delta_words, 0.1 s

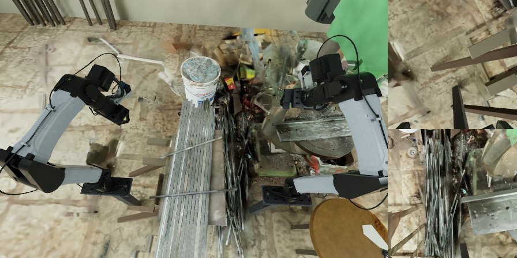R 392 539 439, 1 88 48, 100 2 -5, 92. L -281 622 422, 15 96 23, 87 -2 -50, 68. Camera 850, 2 86 51, 100 -2 0

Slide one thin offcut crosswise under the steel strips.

L right 51 down 38 near 26 tipnear 4 cw 13 tipleft 4 close 10
